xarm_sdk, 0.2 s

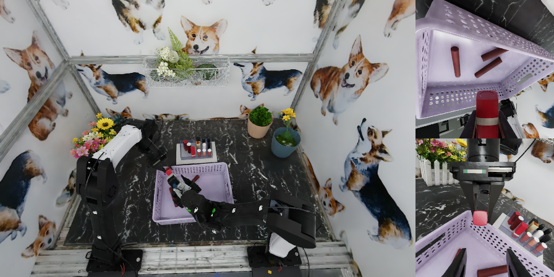R 246 64 171, 81 53 -26, 59 -74 31, 45. L 319 117 146, -26 -51 -82, 53 -78 32, 22. Camera -129 -44 889, 64 -2 -77, -3 -100 0
right.set_servo_cartesian([246.2, 63.9, 170.5, 129.5, -65.9, 86.3])
right.set_gripper_position(409)
left.set_servo_cartesian([318.7, 117.0, 146.3, 158.5, 28.5, 23.7])
left.set_gripper_position(205)

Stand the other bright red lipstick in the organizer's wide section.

right.set_servo_cartesian([238.5, 67.6, 183.0, 120.6, -67.8, 95.1])
right.set_gripper_position(406)
left.set_servo_cartesian([304.1, 109.5, 154.8, 156.9, 31.4, 24.4])
left.set_gripper_position(102)
